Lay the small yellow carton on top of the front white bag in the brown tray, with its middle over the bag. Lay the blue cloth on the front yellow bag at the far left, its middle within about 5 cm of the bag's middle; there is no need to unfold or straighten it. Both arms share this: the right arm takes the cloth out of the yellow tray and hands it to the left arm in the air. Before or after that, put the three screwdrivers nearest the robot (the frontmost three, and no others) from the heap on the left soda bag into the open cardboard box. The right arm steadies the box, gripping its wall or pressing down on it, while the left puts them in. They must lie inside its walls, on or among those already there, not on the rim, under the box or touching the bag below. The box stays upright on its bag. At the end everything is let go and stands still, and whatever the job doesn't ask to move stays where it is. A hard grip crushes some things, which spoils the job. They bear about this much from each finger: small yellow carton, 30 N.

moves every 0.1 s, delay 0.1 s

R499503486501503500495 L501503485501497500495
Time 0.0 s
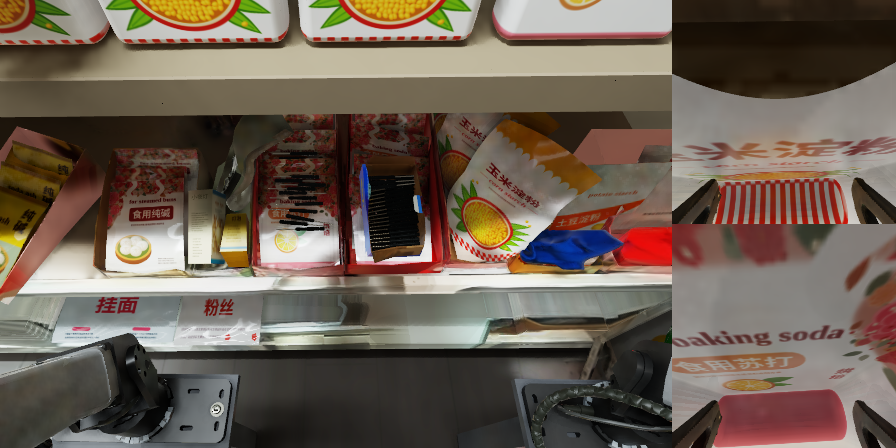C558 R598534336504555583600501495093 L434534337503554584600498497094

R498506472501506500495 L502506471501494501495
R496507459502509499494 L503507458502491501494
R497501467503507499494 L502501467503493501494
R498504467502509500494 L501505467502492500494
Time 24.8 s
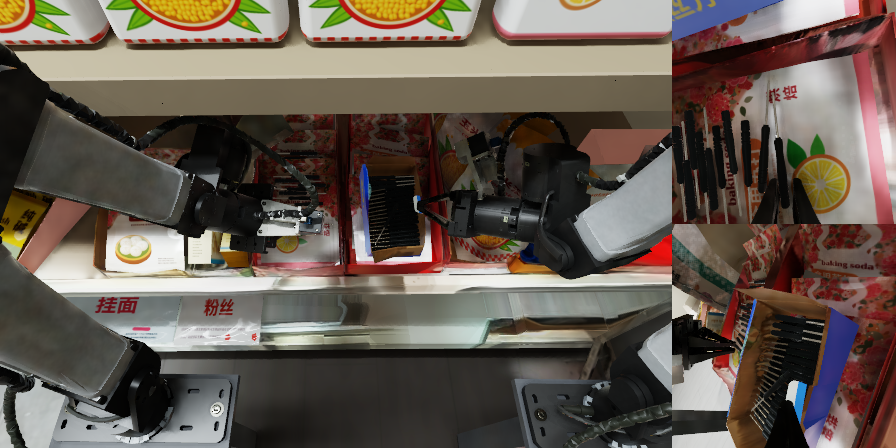C558 R534630339422543546562564545000 L482641336547581535488545411012

R501503499 L500503499499500500495
R501503499 L500503499499500501495
R501503499 L500504499499500501495
R501503499 L500504499
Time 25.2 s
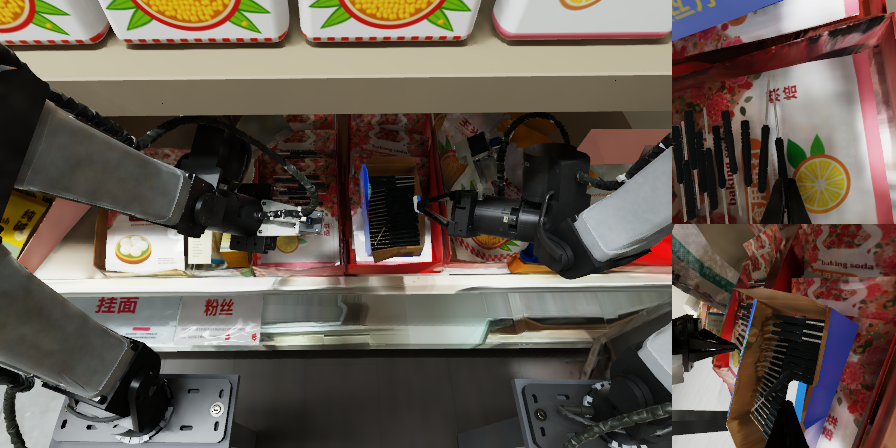C558 R534630339422543546562564545000 L482641336547581535488545411005

R501503499 L500503500
R501503499 L500501498499500501507
R501503499 L500498497
R501503499 L500498497
R501503499 L499499497
R501503499 L499499498
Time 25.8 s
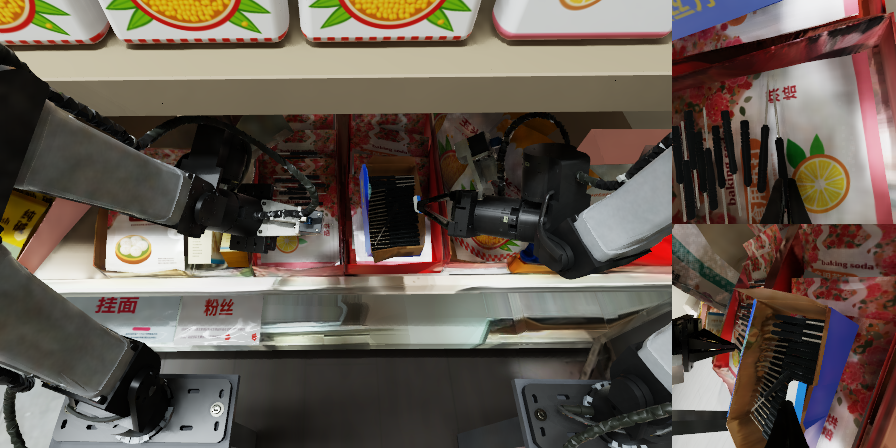C558 R534630339422543546562564545000 L482641336547581535488545411005

R501503499 L499499498
R501503499 L499499498
R501503499 L499498498
R501503499 L499499498
R501503499
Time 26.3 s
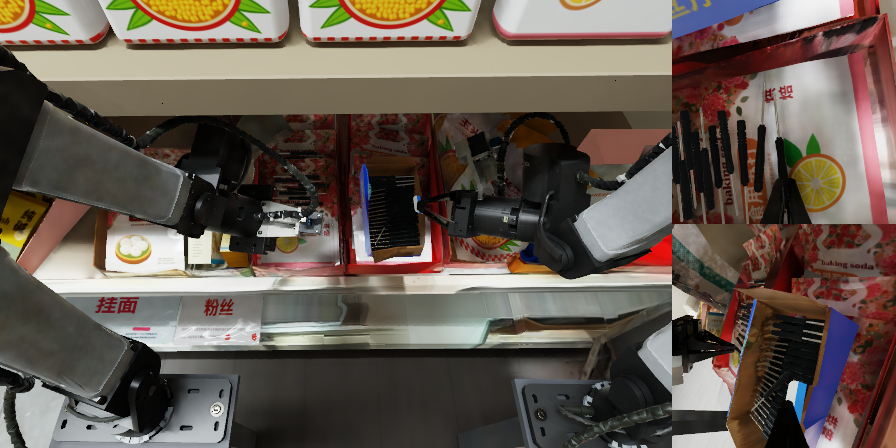C558 R534630339422543546562564545000 L482642335546582534488544411005

R501503499 L500498502
R501503499 L500498503
R501503499 L500498503
R501503499 L500498503
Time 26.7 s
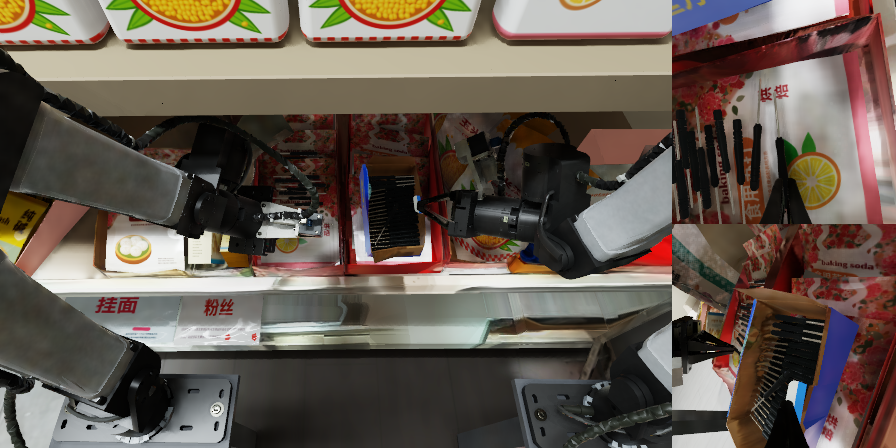C558 R534630339422543546562564545000 L482642335546582534488543411005

R501503499 L501498503
R501503499 L501498502
R501503499 L501498502
R502503499 L501498502
R502503499 L501499502
R501503499
R501503499
R501503499
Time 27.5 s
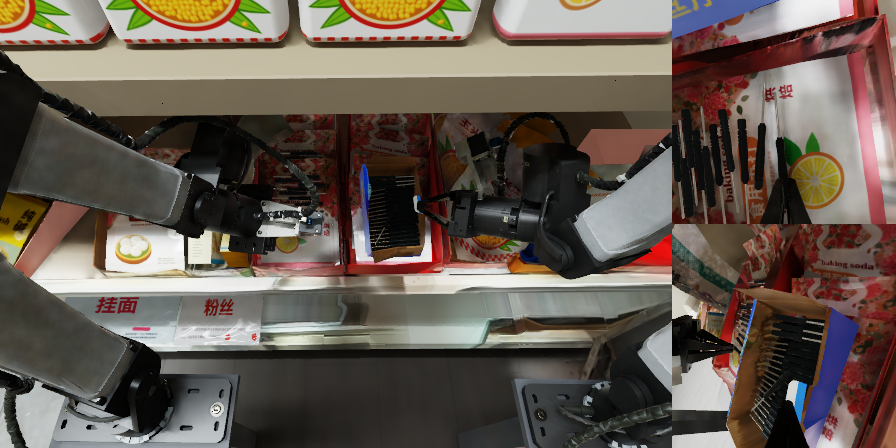C558 R534630339422543546562564545000 L482641335546582534488544411005

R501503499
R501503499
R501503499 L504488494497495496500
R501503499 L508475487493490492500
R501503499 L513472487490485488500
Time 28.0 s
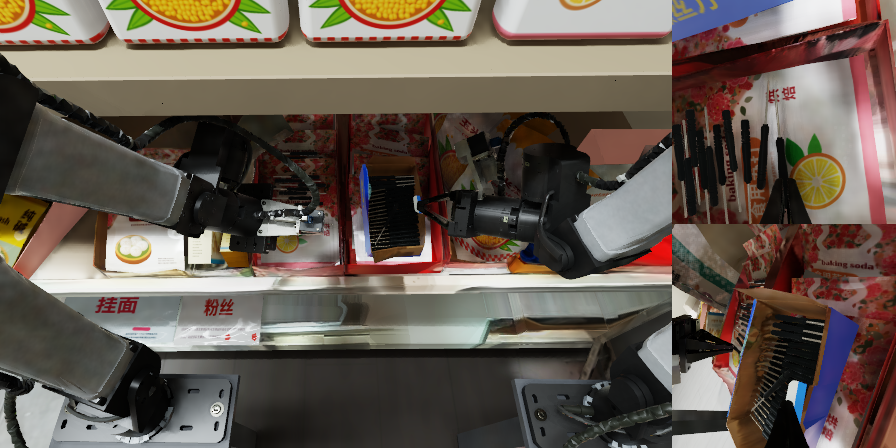C558 R534630339422543546562564545000 L483639335547581535491544411005

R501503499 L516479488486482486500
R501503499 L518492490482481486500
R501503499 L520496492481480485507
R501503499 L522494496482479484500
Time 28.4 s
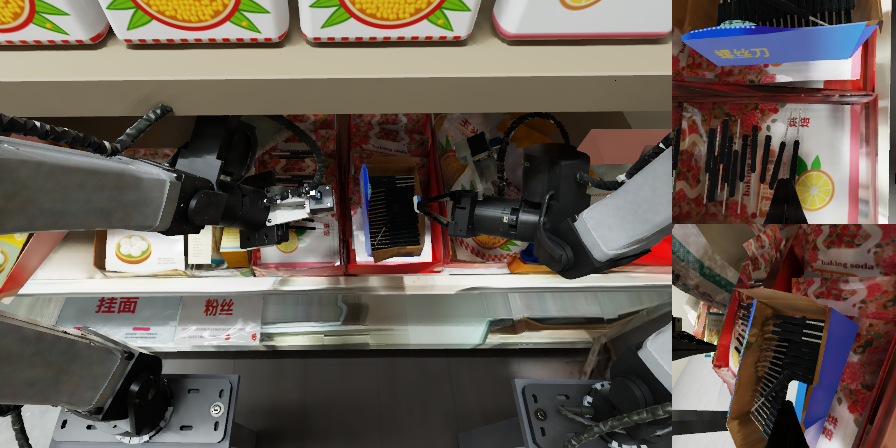C558 R534630339422543546562564545000 L488632333551578537510537408001

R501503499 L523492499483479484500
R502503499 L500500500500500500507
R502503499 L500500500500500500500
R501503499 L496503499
